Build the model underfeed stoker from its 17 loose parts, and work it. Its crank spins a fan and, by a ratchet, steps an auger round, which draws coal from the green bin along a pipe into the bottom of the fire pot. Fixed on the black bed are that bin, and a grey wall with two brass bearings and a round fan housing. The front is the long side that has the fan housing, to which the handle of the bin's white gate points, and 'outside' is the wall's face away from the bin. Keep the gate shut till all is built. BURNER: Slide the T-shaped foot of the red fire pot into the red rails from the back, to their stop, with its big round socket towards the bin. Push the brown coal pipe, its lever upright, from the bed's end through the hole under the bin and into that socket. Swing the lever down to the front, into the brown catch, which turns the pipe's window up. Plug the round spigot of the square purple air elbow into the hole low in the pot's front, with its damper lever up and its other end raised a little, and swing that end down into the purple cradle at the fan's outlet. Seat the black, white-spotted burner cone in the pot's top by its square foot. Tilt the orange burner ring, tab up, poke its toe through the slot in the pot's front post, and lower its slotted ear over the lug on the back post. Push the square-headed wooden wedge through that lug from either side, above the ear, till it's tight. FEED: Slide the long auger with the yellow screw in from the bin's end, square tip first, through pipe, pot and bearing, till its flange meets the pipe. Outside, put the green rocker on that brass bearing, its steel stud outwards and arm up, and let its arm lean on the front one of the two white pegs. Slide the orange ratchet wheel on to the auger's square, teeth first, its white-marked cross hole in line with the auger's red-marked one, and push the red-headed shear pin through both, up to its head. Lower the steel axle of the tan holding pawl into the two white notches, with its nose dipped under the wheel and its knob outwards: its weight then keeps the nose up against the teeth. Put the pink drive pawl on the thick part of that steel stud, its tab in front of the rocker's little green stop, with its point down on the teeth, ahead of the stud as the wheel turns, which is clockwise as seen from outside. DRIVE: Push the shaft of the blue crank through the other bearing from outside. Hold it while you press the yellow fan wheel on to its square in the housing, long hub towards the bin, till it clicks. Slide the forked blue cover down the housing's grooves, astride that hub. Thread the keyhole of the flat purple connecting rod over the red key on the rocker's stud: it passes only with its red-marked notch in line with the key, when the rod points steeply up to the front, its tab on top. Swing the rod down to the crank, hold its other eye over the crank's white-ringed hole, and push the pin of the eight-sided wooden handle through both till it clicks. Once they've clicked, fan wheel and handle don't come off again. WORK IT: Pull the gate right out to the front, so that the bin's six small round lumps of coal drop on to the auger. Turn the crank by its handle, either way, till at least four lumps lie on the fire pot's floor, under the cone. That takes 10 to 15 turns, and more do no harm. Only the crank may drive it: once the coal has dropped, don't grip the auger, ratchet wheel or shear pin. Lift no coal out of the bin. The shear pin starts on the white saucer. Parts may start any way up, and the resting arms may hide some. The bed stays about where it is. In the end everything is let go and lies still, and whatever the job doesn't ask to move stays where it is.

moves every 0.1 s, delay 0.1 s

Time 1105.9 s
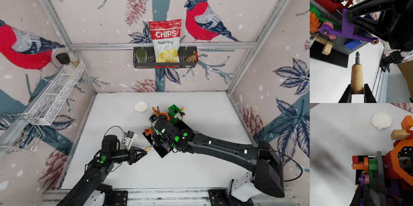C550 R498663338456567560580498560005 L488669310591535523542428444017

R498488503519500513495
R497487504520500514495
R493485507520500515495
R490484510520500516495
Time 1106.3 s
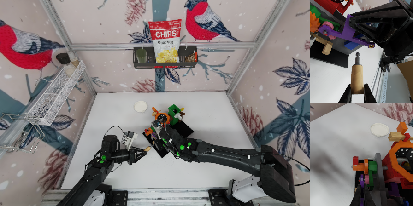C550 R499664336452556567579496561005 L488669310591535523542428444017

R489483513518500516495
R488482514517501515495
R489481512513501512495
R492481510510501510495
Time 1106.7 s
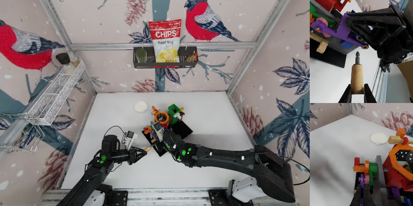C550 R497664338448543573580495560005 L488669310591535523542428444017

R494481507508500509495
R495483506507500508495
R496488504505499506495
R497489503505499505495
